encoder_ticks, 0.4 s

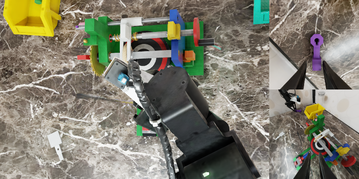R joints 30 89 62 -11 -21 -16, 351 -30 177, 46 68 -58, 83 -56 0, 22. L joints 27 133 108 -60 11 61, 431 498 24, 18 -11 -98, -56 -83 -1, 42. Camera 299 -189 692, 7 32 -95, 3 -95 -32
2391,3058,2754,1920,1812,1871,22,2352,3563,3277,1369,2174,2744,42

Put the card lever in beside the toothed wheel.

2391,3058,2754,1920,1812,1871,22,2347,3565,3271,1373,2172,2733,42
